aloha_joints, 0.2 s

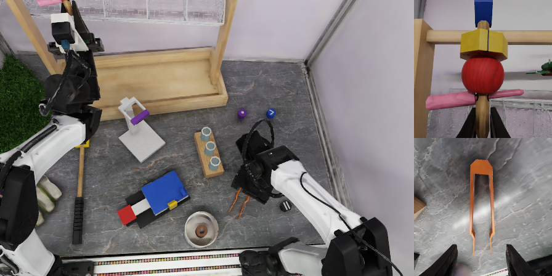R joints 20 80 51 -61 0 50, 205 -232 67, 0 -1 -100, -52 -86 1, 58. L joints -18 107 74 71 -23 17, 518 205 424, 83 14 54, 17 -99 1, 13. Camera 5 -6 865, 42 -13 -90, -6 -99 11
[-0.316, 1.871, 1.299, 1.238, -0.402, 0.289, 0.14, 0.355, 1.403, 0.887, -1.059, 0.003, 0.868, 0.64]

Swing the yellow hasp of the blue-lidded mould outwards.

[-0.299, 1.936, 1.370, 1.249, -0.353, 0.281, 0.00, 0.355, 1.403, 0.887, -1.059, 0.003, 0.868, 0.64]
